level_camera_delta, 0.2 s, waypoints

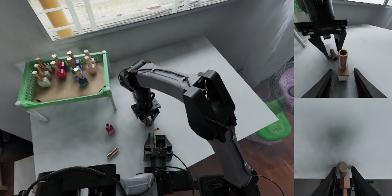R 23 607 231, 15 94 -32, 89 1 45, 37. L 56 600 161, 1 28 96, 100 0 0, 53. Camera 622, 2 87 49, 100 -3 0

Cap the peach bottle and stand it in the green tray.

R493503510504500503501 L500500500500500500501
